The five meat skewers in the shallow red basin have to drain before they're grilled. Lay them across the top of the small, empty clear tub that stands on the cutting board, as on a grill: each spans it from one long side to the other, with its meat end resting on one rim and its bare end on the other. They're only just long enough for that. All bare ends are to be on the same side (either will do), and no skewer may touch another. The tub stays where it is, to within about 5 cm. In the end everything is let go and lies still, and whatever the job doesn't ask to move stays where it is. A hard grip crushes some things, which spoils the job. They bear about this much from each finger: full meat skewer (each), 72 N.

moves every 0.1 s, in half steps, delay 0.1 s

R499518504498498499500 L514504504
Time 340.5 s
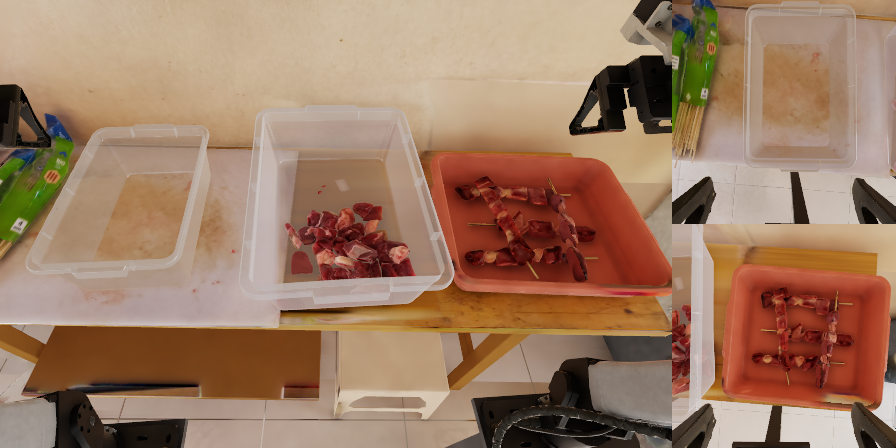C552 R582569335496588547600501508093 L405568325495588547600501507093

R498538509 L528506511
R501564516493496498488 L549512517
R498576521493494498488 L558516520
R497566524497492497493 L554516522502494499500
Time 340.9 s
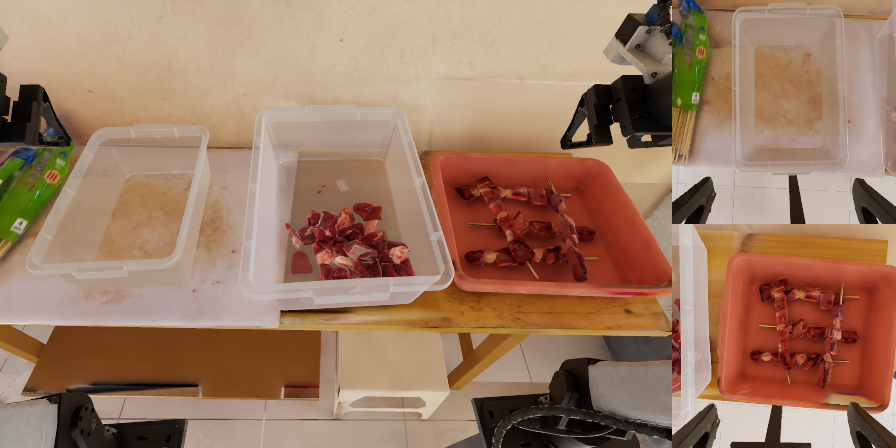C552 R582577336495590542600502508085 L411570327497588547600501504093

R498568528498492494490 L552516522502490499500
R498572530498492494491 L555516525504488499500
R499572532496492495495 L553516524504488499500
R499570532496492495491 L547516526502488499500
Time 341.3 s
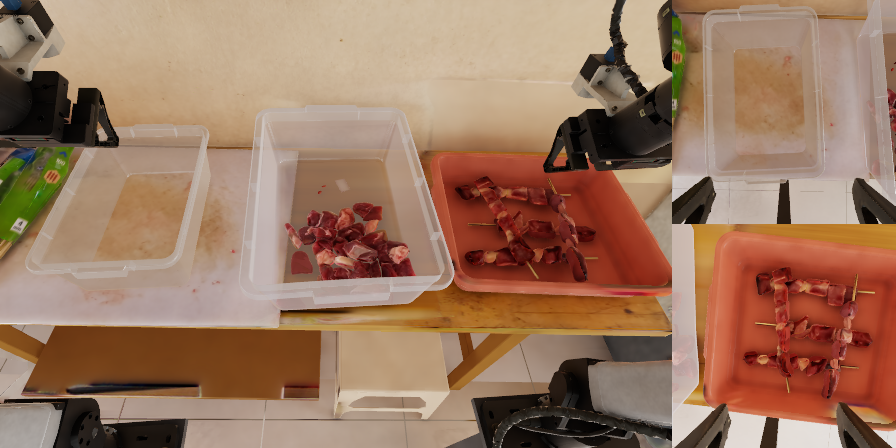C552 R582589338495592538599501511073 L422572330499588548600500502093

R500560529497494497491 L536516525500488500500
R499552523499494496495 L531514522501488502500
R497544520499494496500 L526512517502490501500
R498536515499494496500 L519508513502490501500
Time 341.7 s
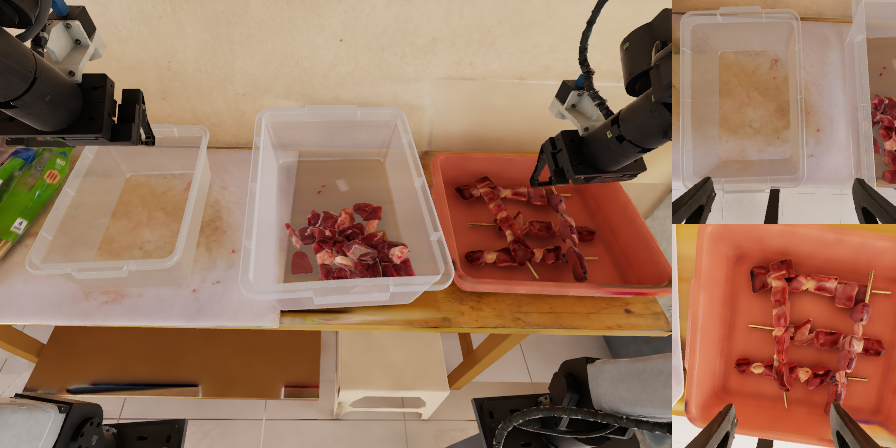C552 R582599342495594535599501513065 L431574334499588548600500503093

R498526513 L509506510501492502500
R498524509 L507508508501492502500
R498522507 L506508507501494502500
R497526503496496499500 L508504506
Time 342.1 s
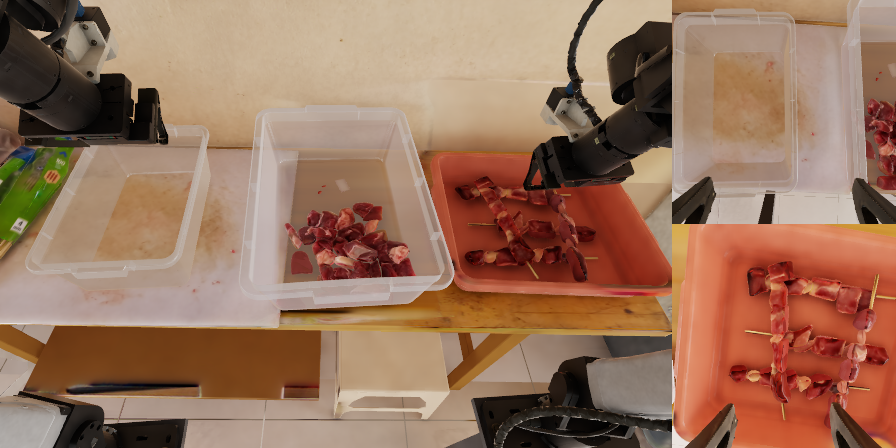C552 R582603344495593535599500514065 L433575335498587549600499505093

R497526503496496499500 L506506507
R497526503495496497500 L506508507
R496524501496496499500 L506508507
R496518501 L503506503
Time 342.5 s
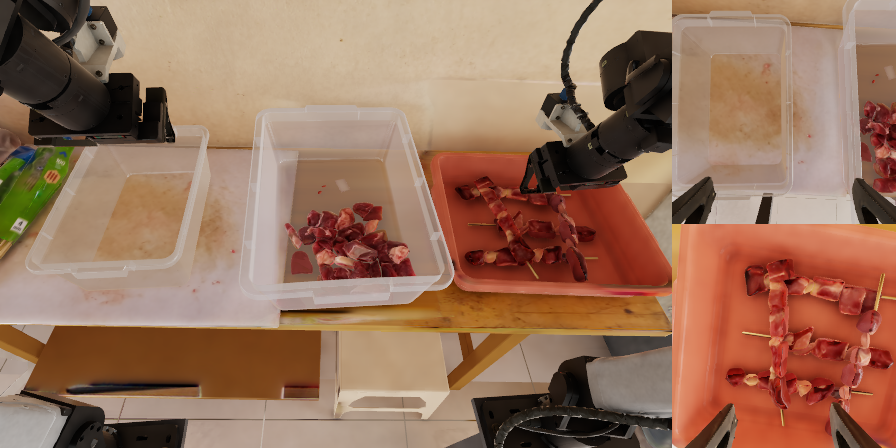C552 R582605345495594534599499515065 L435575336498587549600499505093

R498514499 L499504502
R497510497 L496504501
R496510495 L496504501
R496510495 L496504501
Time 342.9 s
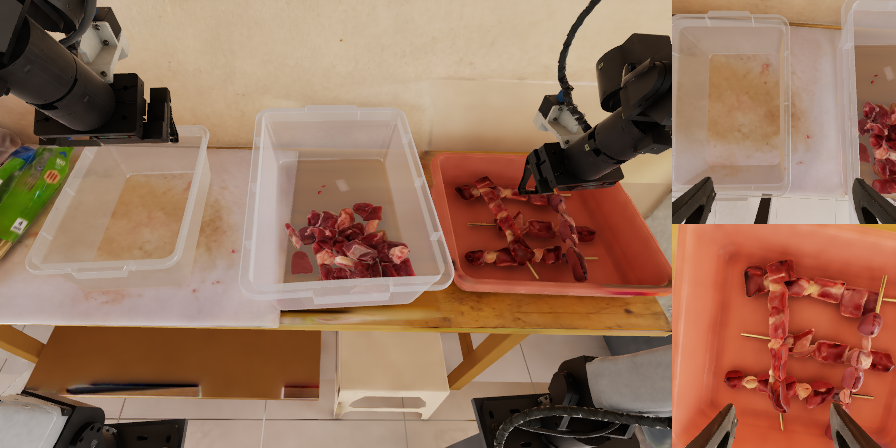C552 R582606345495594535599499516065 L436576336498587549600499506093

R496510495 L496504501
R496508495 L498504501
R497504497
R498502499
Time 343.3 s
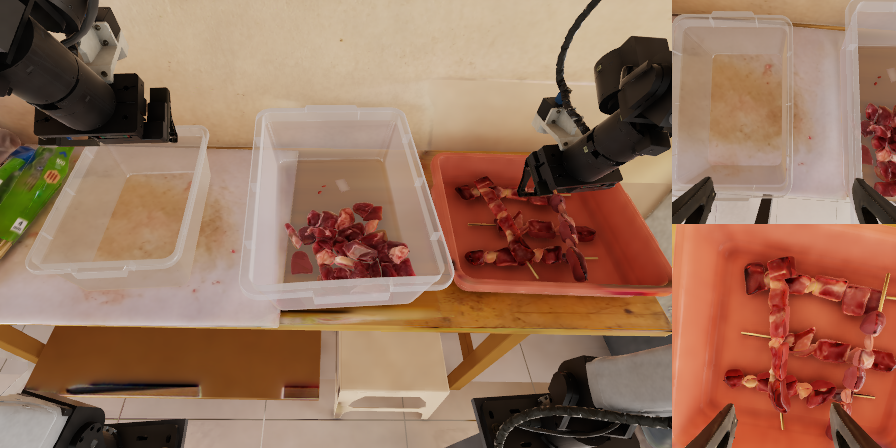C552 R582607345495594534599499516065 L435576336496587549600500507093

hold
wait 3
R498520499500500500494
R497538497502500499494
R496564499504500501493
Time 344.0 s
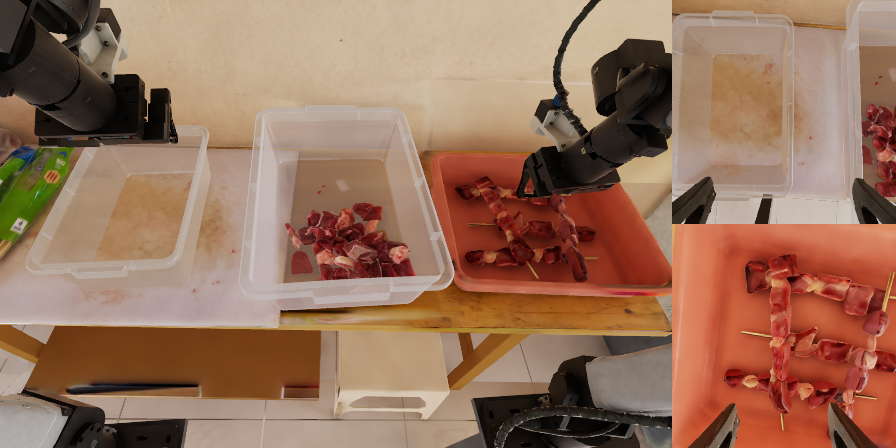C552 R581609344495594532599500517061 L435576336496587549600500507093

R495572506511500501500
R496556516516500499500
R499554523519500501500
R501554531519502501500
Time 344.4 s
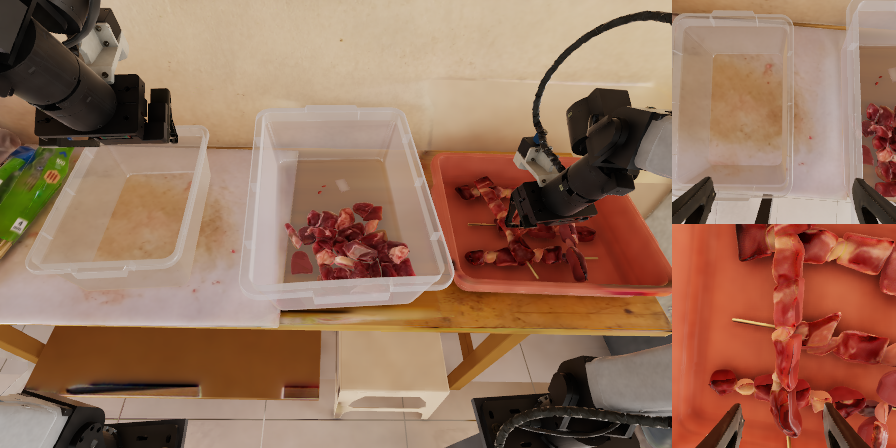C552 R580623341494595529598500518056 L435576336496587549600500507093

R501542531517502501500
R500540529513502500500
R500536529513502500500
R500532523511502501500
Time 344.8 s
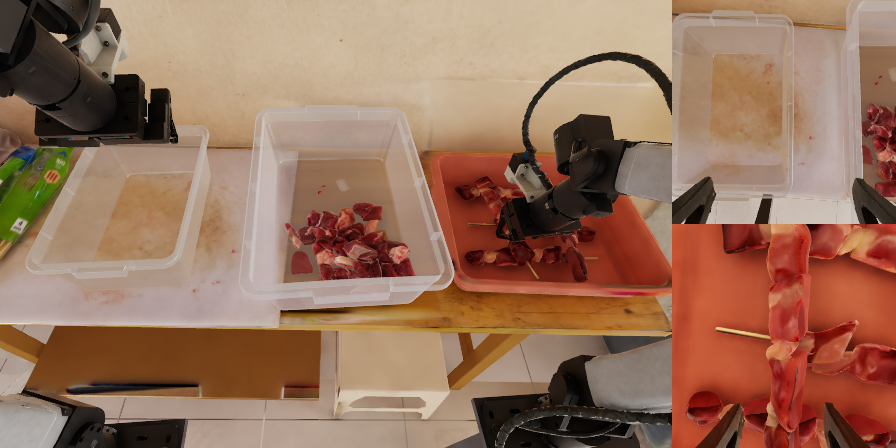C552 R580632342495594533598500518056 L435576336496587549600500507093

R501526518509502502500
R501510518509502502500
R501500516509502502500
R500496513507502502500
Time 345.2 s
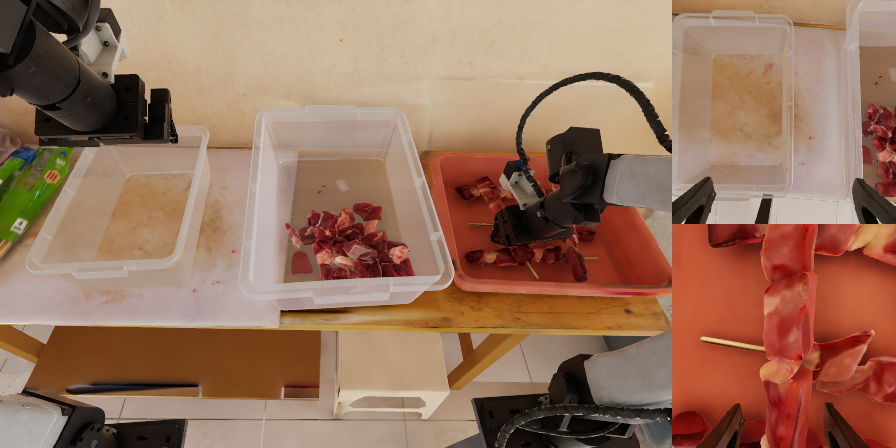C552 R580637343495594534598499518056 L435576336496587549600500507093

R500498508
R500498506
R499498504
R499500504502502501460
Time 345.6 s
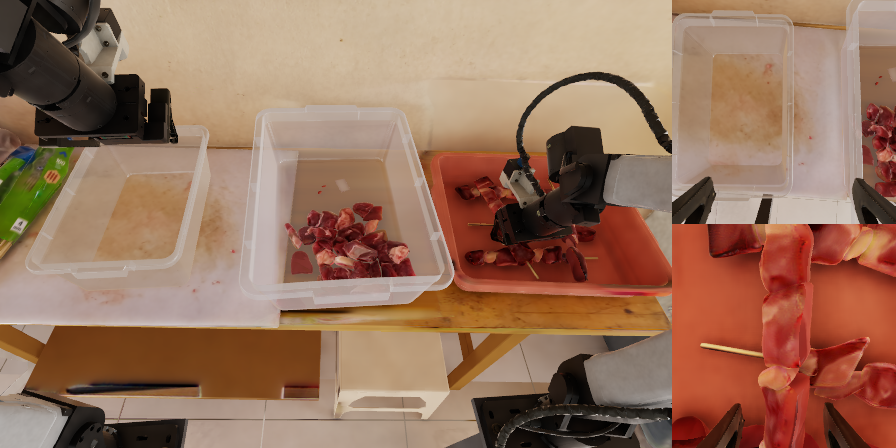C552 R580637344495593536598499518056 L435576336496587549600500507093

R499500502502502501460
R499498502502502501465
R504498501502502499483
R504498501501502498484
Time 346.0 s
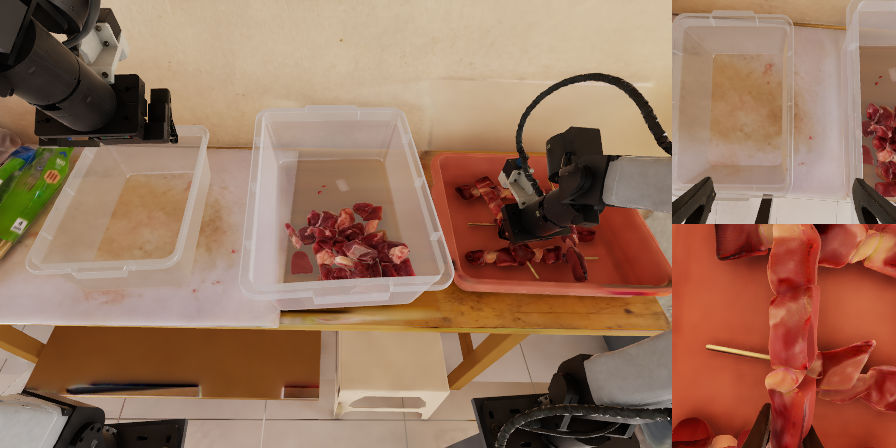C552 R579637345493593536598500519017 L435576336496587549600500507093

R504498501501502498484
R502498501501502498485
R504484501 L504500499499500496500
R502472501 L506500500500500492500
R502442501501502502490 L515502502499500484500
R502414501502502506490 L521502502501500477500
R500410506504500505490 L522500504501500477500
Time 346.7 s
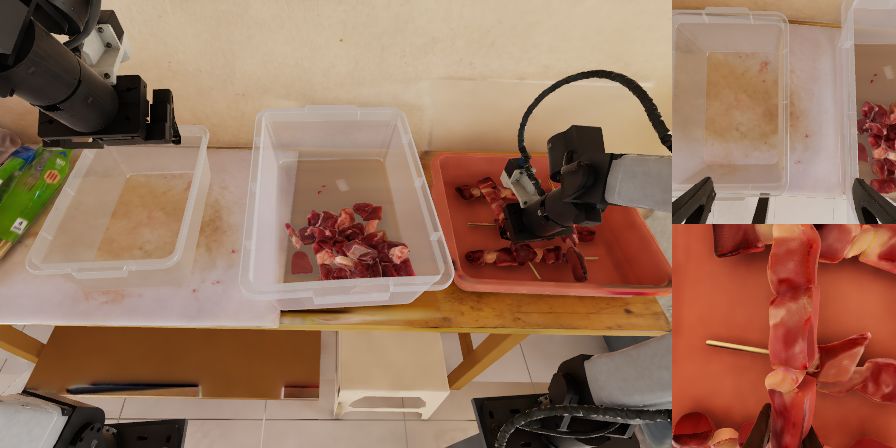C552 R580634344494593535599500517017 L437577336500588548600497506093

R490402509506500513490 L525494507504498470500
R482404503502500522490 L528488509506498465500
R477406500500500527490 L528488509508498462500
R461402501502500535490 L531486507509498460495
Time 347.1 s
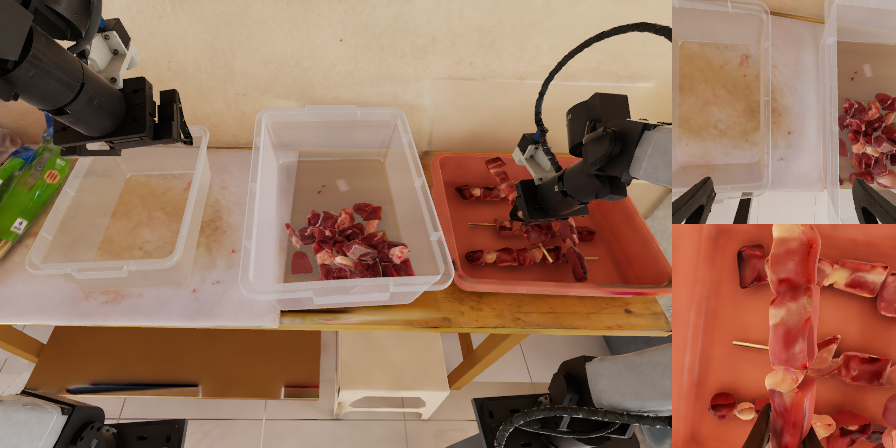C552 R579622345491593537599504515017 L441579336510588546599485506093

R446402499504500541490 L535478506510498457495
R441412497504500541490 L533474507513498459500
R435410498503500545490 L536472508513498459500
R428408502503498547490 L536474508512498457500
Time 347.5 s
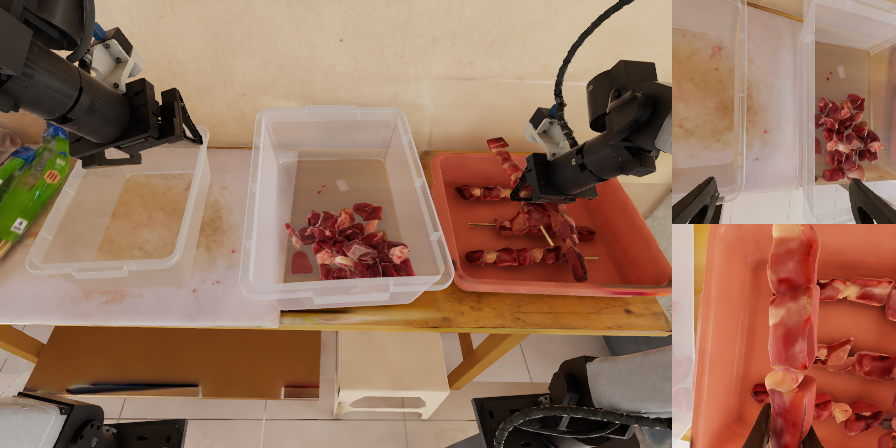C552 R574611346478590537597519512017 L445580336525585546595469507089

R428410504505498544490 L534472511511498459500
R420412503505498546490 L534472511512500457500
R410414499504496549490 L539470512512500455500
R418420497505496544490 L534470509513500459500
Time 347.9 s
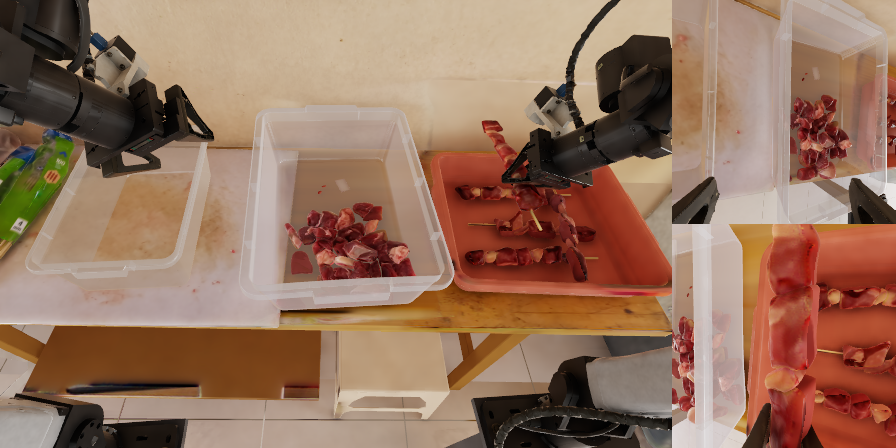C552 R566603347463585538593537509017 L450581337539580547588453508089

R412420497506496548490 L536466510513500459494
R404424493506496550490 L537464512514500456494
R410430493507496546490 L533464511515498460500
R406436492510494547490 L533462511515498458500
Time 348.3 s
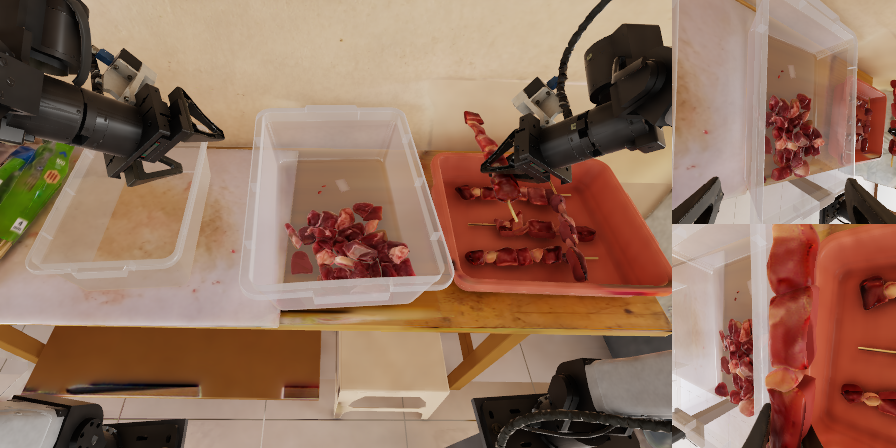C552 R555596346448577537584554506017 L455581337552571547578438509083

R404444491506496548490 L535460513514500456500
R410450491507494546490 L531458512515500458500
R406444492508494548490 L531458514515500458500
R405438495508496550490 L533456513516500456500
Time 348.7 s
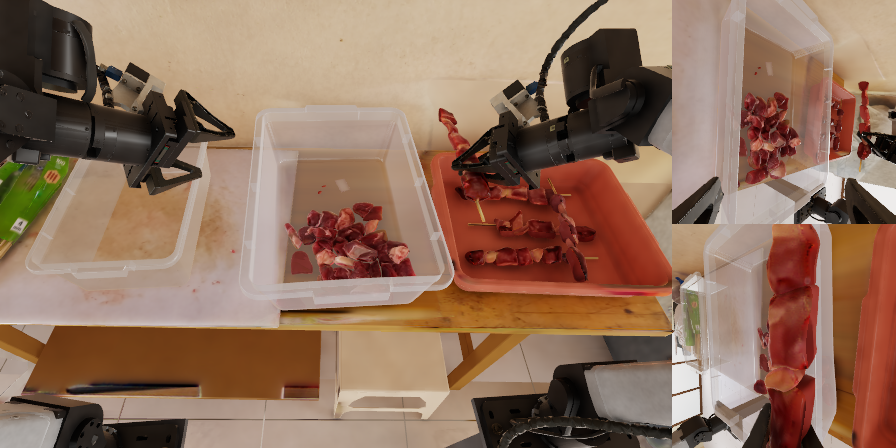C552 R542594343435567536573569503017 L459582338562562548566425510083

R410438497510494547490 L531456512517500459500
R407434496510494549490 L533454511517500458494
R406430499511494551490 L536450510518502455494
R413430496512494547490 L534450509517502459500
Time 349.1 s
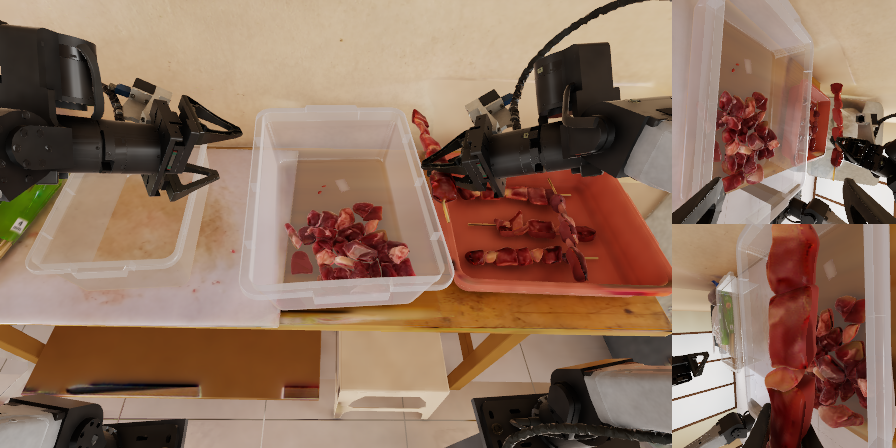C552 R529592341424555535558581500017 L463583339571550550552415511079

R412424497512492549490 L536448508519502457500
R410420497515492550490 L538444508520504455500
R413422496514492546490 L535444506519504459500
R411420495514492548490 L535442506519504459500
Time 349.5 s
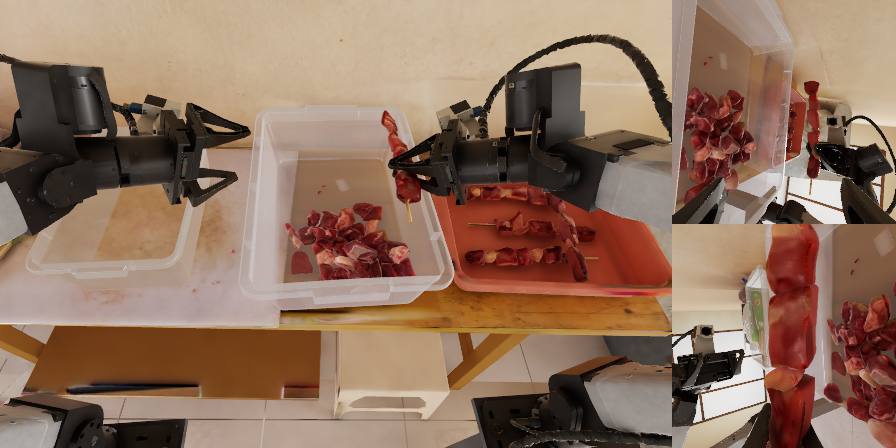C552 R516590339415541532542591497017 L467584339578536552535407512078

R414422498514494548490 L535440506521504458500
R419430501511494545490 L533448505519504459500
R445438506512498534490 L523452506516502470500
R455436509515500531490 L518450505517502474495
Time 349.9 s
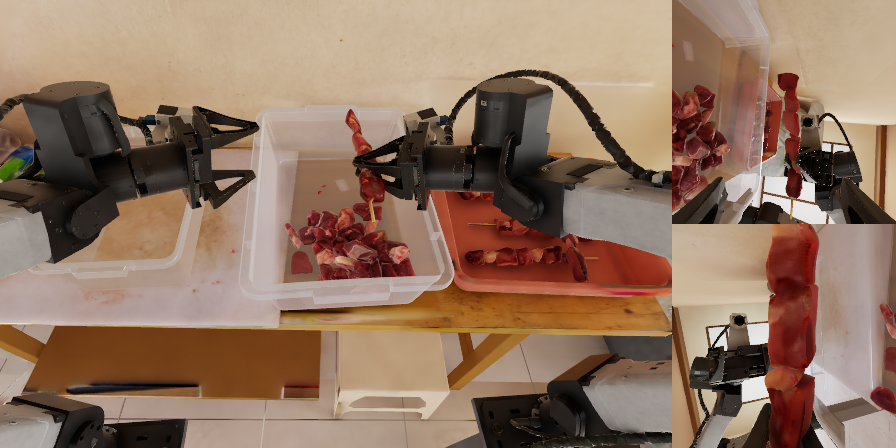C552 R503587337408526528525597494017 L472582340582522553519402510078

R460438507517500528490 L516452504517502478495
R457446504516500527490 L513462502515502479500
R463452502515500523490 L511470503511502482500
R470452503514500521490 L509470502512500484500
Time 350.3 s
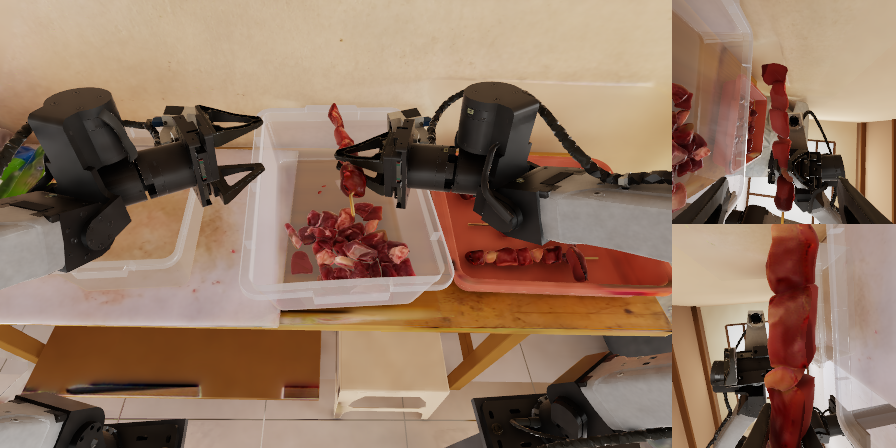C552 R497584336405516528515599493017 L474580340584513553510401507073

R476452505516500520490 L509468502513500486500
R476454505518500518490 L507470502513500488500
R478458502515500516490 L505472503511500488500
R477460500515500516490 L505476503512500490500
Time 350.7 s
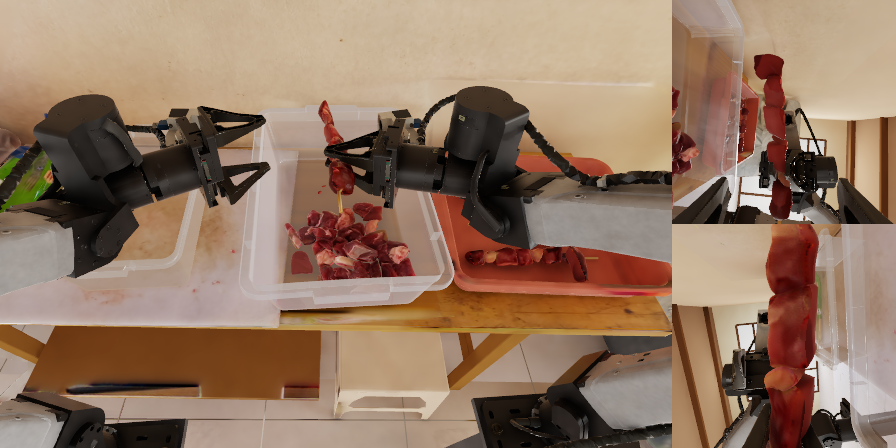C552 R494582336405511528509599492017 L476579340585508552505400506073

R482460501517500514490 L504476501510500491500
R486464502516500512490 L502476501510500493500
R490464503517500509490 L500476500511500495500
R492466502517500508490 L500478500510500497500
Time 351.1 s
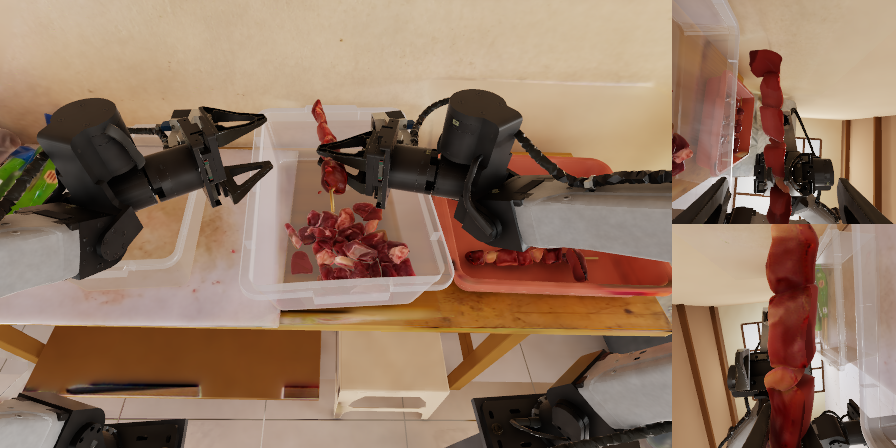C552 R492581336404508528506599492017 L476579341585505552502400506073

R494468502517500508490 L500480500510500497500
R494468502517500508490 L500484500508500498500
R494468502517500508490 L500488500506500498500
R494472502514500506490 L500492500
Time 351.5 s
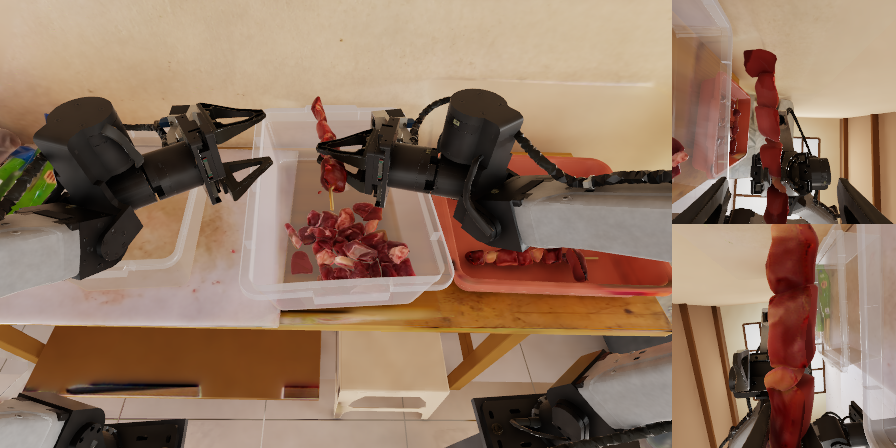C552 R491580336404506528504600493017 L476577341585502552501400503073

R497478503512500505490 L500496500
R499484502509500502490
R499490502506500500490
R499492502
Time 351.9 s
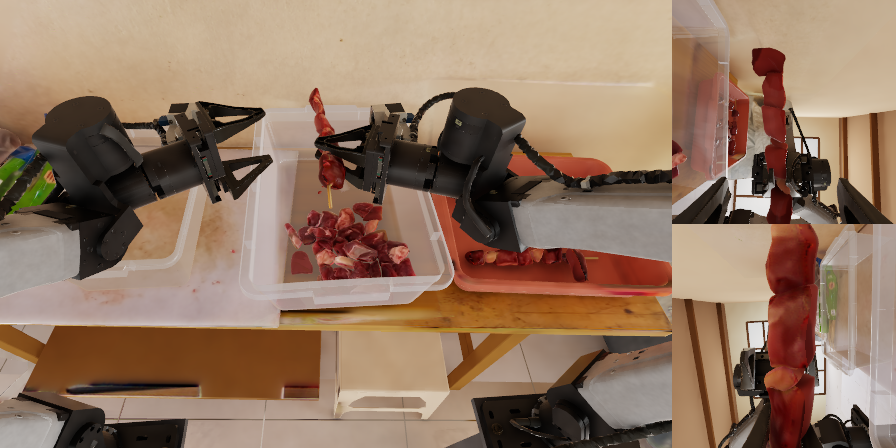C552 R491578336404503528503600497016 L476577341585502552501400502073

R499492502
R499492502
hold
hold
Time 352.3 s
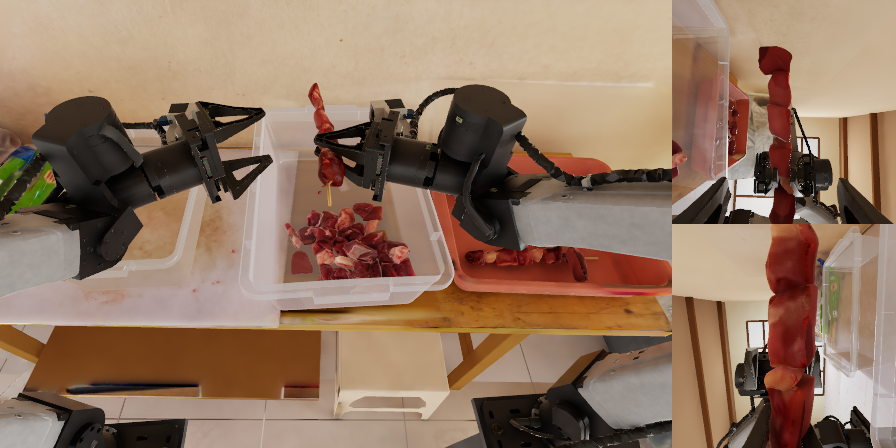C552 R491577337404502528502600499016 L476577341585502552501400502073

hold
R500504500
R500504500
R500504500
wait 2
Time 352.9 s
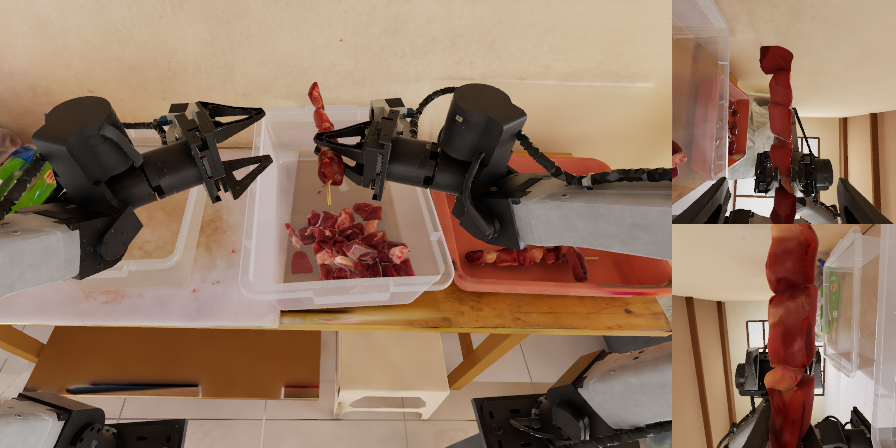C552 R491577337404502528502600499016 L476577341585502552501400502073

hold
hold
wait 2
L519500513498500499500
L537500527496500499500
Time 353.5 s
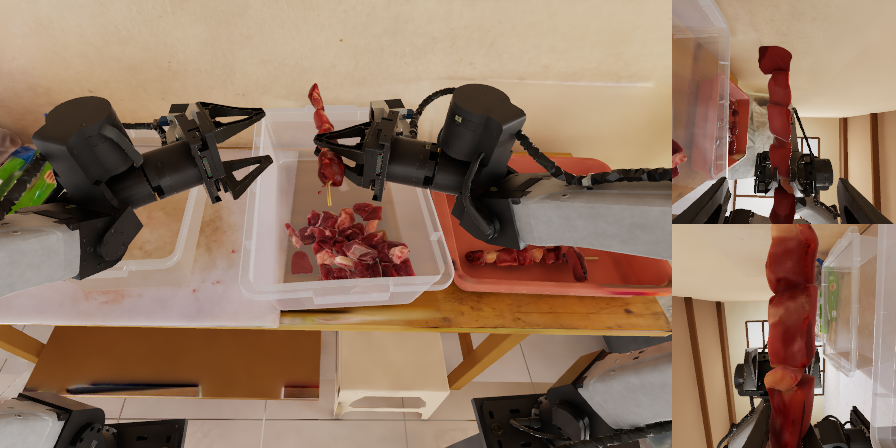C552 R491577337404503528503600499016 L476577341585502552501400502073

L559502543493498498500
L566506556491496498500
L561510557491496498500
L561508559494494500491
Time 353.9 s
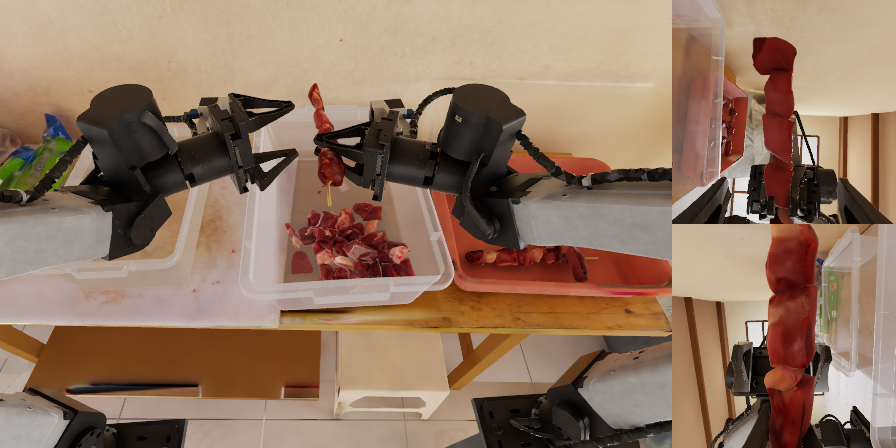C552 R491577337404503528503600499016 L486577345586503550501400505073

L563506559496494499491
L546504543498494501500
L530508533498494501490
L516510527498494501490
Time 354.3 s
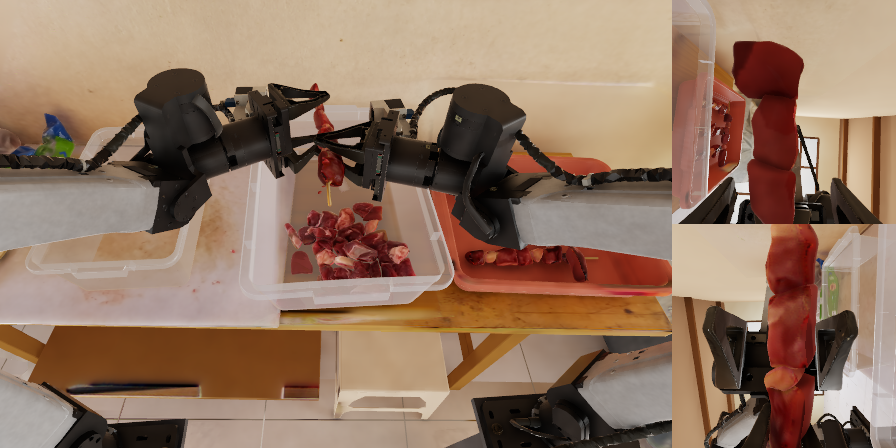C552 R491577337404503528503600499016 L496577352586504551501400506062

L511510522498496501494
L508510514
L503508510
L503508510
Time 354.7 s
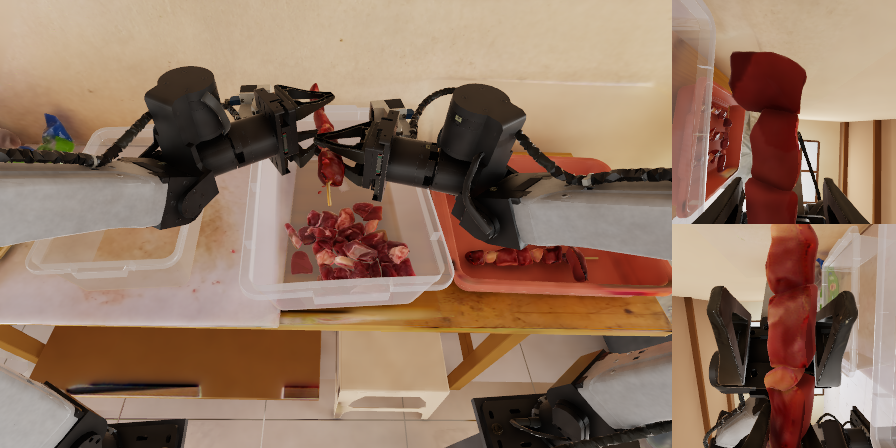C552 R491577337404503528503600499016 L498577354585504552501400506054

L503508510
L503508510
L502508508498500501460
L501504504498500501460
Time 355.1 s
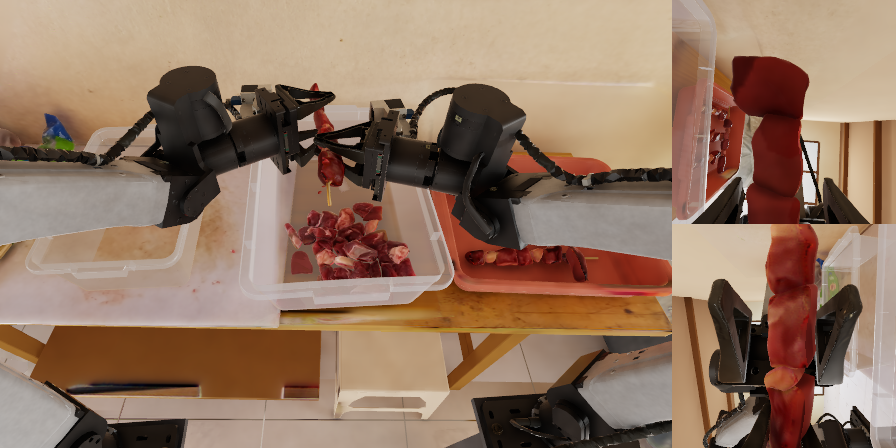C552 R491577337404503528503600499016 L498578355585504552501400507044

L501502502499500498467
L500502500498500501478
L500502500498500501479
L500502500500500500479
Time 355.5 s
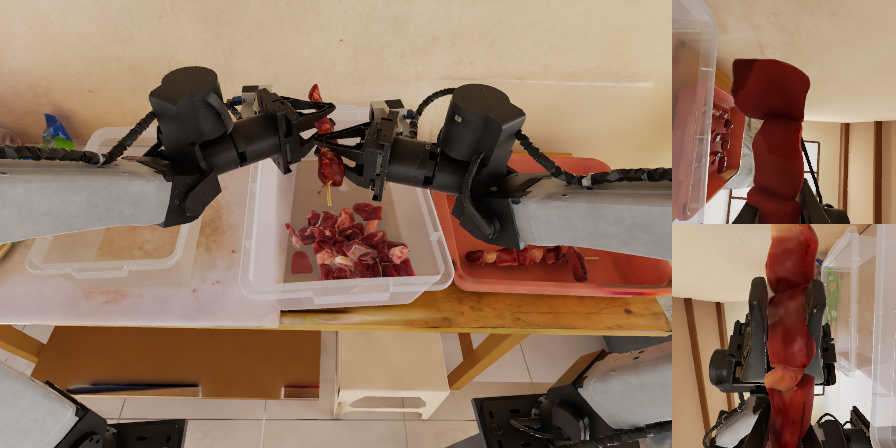C552 R491577337404503528503600498016 L498578355585504552501400507022

R500498500502500501540
R500498500502500501540
R500500500500500500534
R501510498497500497507 L499490498
R501516498 L498486499
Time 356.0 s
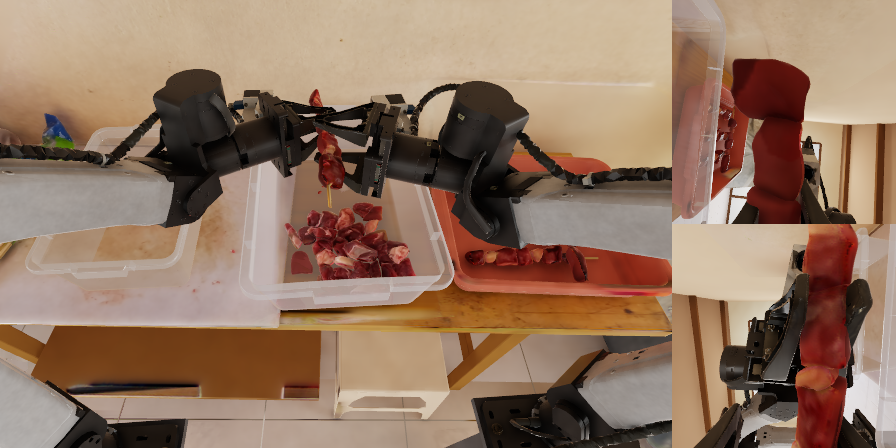C552 R490575337404500528501600501058 L498580355585507552502400509022

R502514499 L499486498
R502516499 L499486498
R501514498 L499486498
R515512500 L483488499503498497490
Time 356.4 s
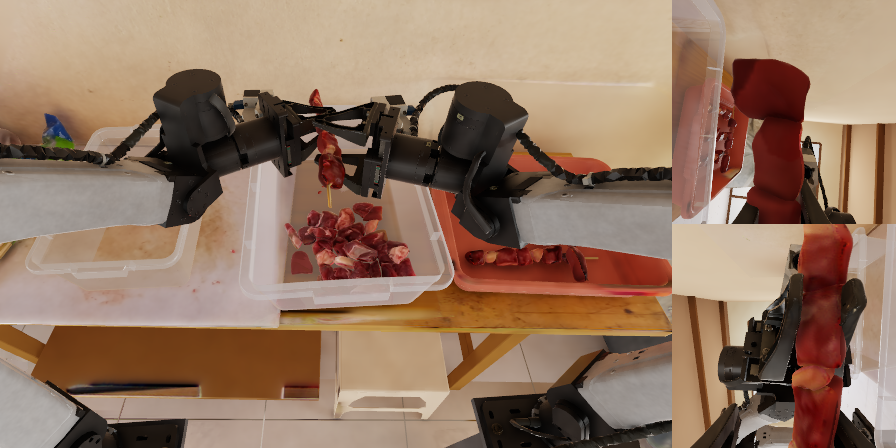C552 R490576337404501528501600500060 L498580355585506552502400509022

R527510500 L466490498502498499490
R555510503500502492500 L442496500495490504490
R581514505500504487500 L418504503488484510490
R570514502500502487500 L430506502488486510490
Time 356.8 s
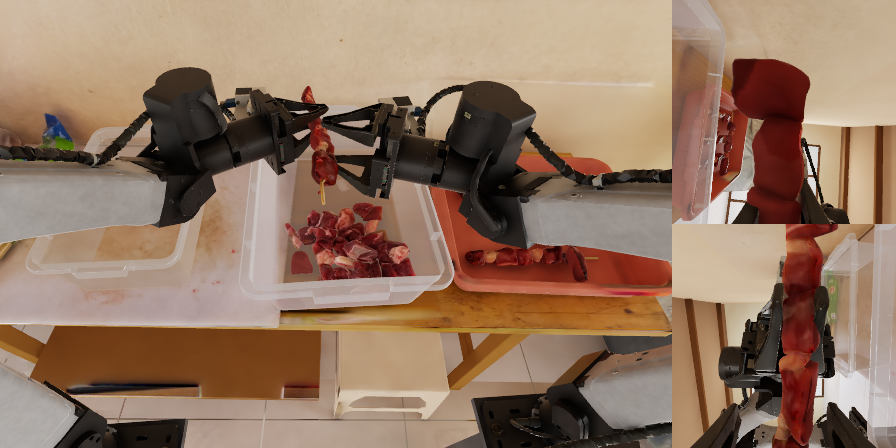C552 R495576338405503530503600500060 L494578356583506555501400509022

R568524499500500479500 L432518503482482516490
R568540499495500470500 L433536507475478522490
R566540499495502470500 L438542508473478522490
R571534502497504468500 L429536513473474522490
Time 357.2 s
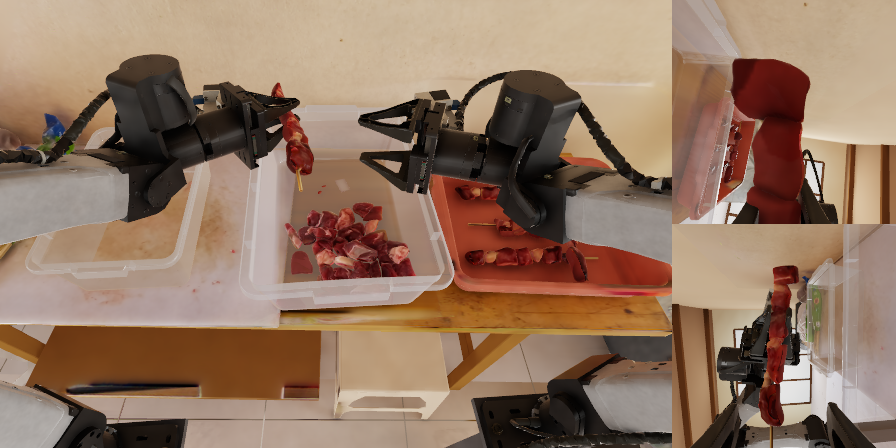C552 R507578340407512535513599501060 L484579358577514562505401516022

R573530501498502465500 L425528516474470524490
R565524502499502469500 L433516513479474521490
R568528499499500467500 L429510515480472523490
R572532496498500465500 L423514514478472523490
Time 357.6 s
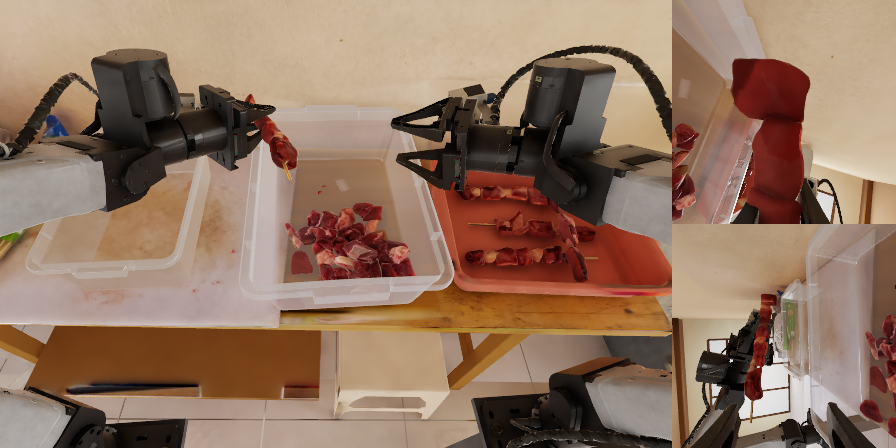C552 R519581343412526540528596500060 L474583361566529569511405529022

R565528495497500470500 L430514510480476523490
R569528494497500468500 L424518510478474523490
R573530493496500464500 L421520509476472526490
R563524496495500470500 L433516505479476521490
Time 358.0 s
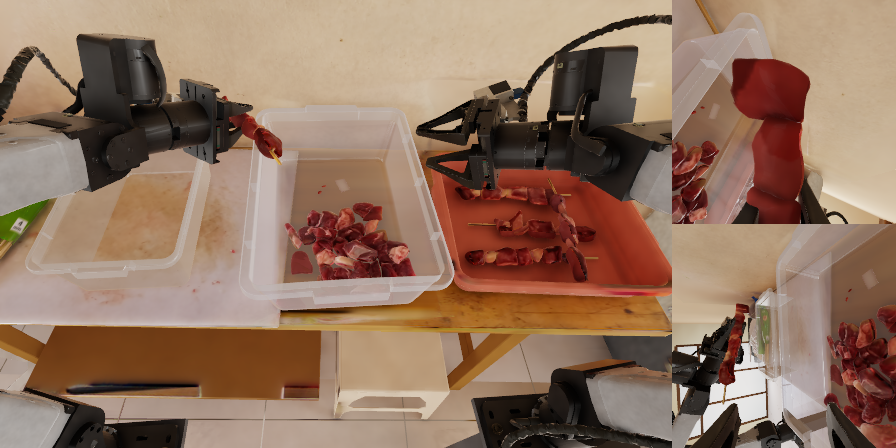C552 R530584344419540542544590499060 L464585364553542574515410540022

R569530501494502466500 L427518507478474523490
R575542501491502463500 L421526509472472525490
R569540501490504467500 L429528506475476522490
R573538501492502467500 L424536510472474525490
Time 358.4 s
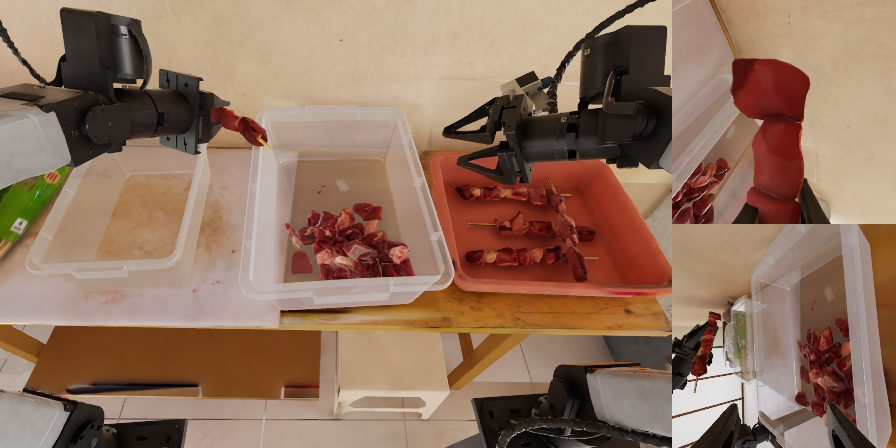C552 R541585346427552544558582499060 L455584367539552576517415549022

R577538500491502463500 L419548507466472527490
R570532502491502469500 L431544506469476524490
R573534499490502467500 L424540504470472526490
R577538494489502464500 L417540501466472527490
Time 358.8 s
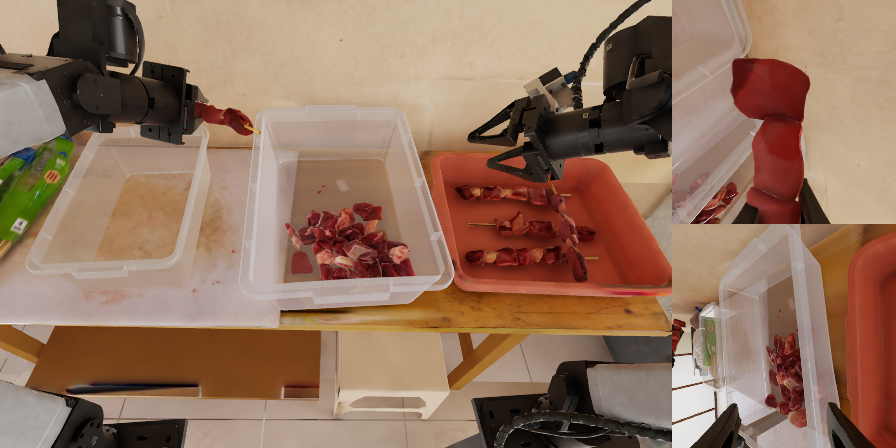C552 R552589347438564545570571496060 L445587370524562575518422560022

R569534494491502469500 L427536501469476524490
R575536493490502467500 L419538501467472524490
R581540491489502464500 L415544496464472527490
R571534494489502470500 L426540495467474524490
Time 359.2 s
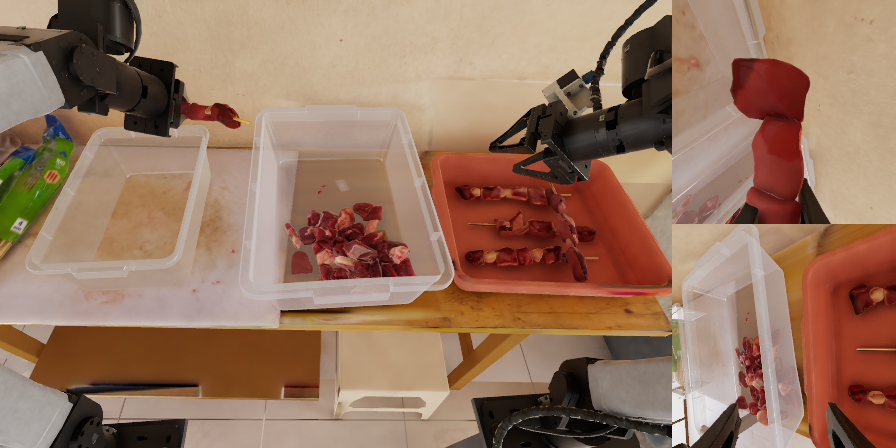C552 R563593348450574545581559494060 L436589373508571570517430569022

R575536493488502468500 L419540495467472524490
R580538489488502466500 L416542489464470525490
R574534489489502470500 L424536491467474522490
R578536490488502468500 L417538489466472525490
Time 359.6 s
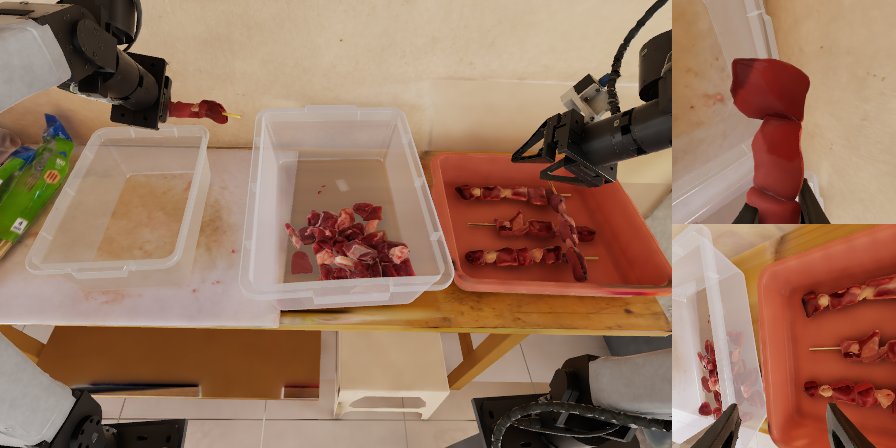C552 R574597347464582544589544491060 L426591377492577563514439578022

R583536490488502466500 L414542484462470526490
R575532493487502470500 L420538484465472523490
R581534493487502469500 L418540482464470525490
R581534493487500469500 L416540477462470526490
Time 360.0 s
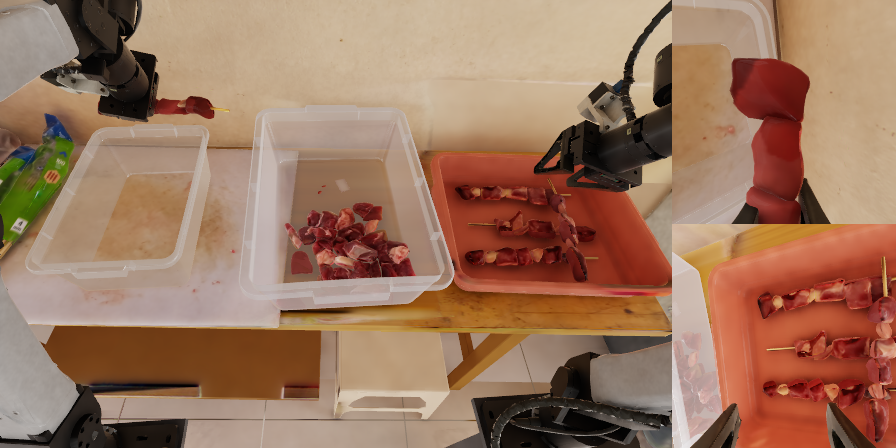C552 R585601347478588541595529489060 L416594380478582553510447584022

R581534491487502469500 L421536479461470524490
R573530493488502472500 L424536474463472523490
R563524496491500476500 L430536468463476521490
R556520498492500481500 L439532462464480519490
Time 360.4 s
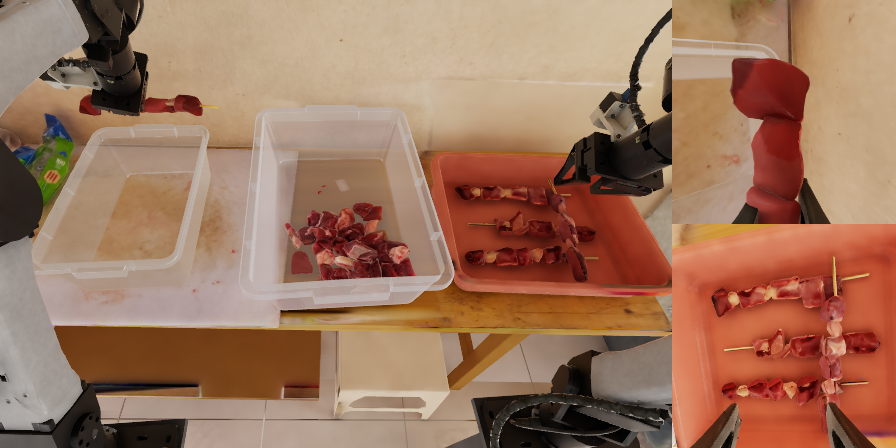C552 R596605346491593537598514488060 L407596384465583543503456590022

R548516499493502483500 L446530464468482518490
R539514499494502487500 L453528462469484515490
R533512499495502489500 L458528462470486513490
R525510499496502495500 L466524462474488510490
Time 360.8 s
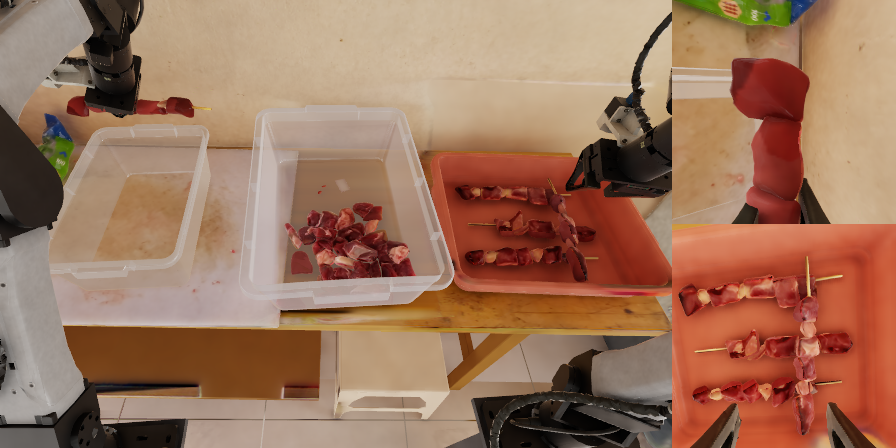C552 R602607346499594535599505489060 L402598384458584535500461592022

R525512499496504495500 L466524462474488512490
R525512499496504495500 L465524465474488512490
R527514498496504495500 L462526470474488512490
R524516497494504495500 L461528468472488512490
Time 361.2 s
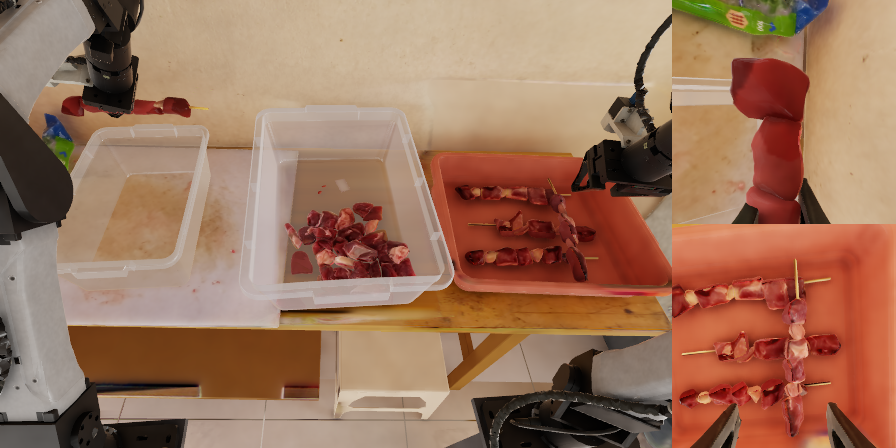C552 R605607346503594535599501489060 L400598385455583532497463593022

R520516496495504497500 L466528462474490510490
R513516496494502500500 L474524460476492509490
R509514495494504502500 L477520459477494507490
R509514495494504502500 L480520462477494507490
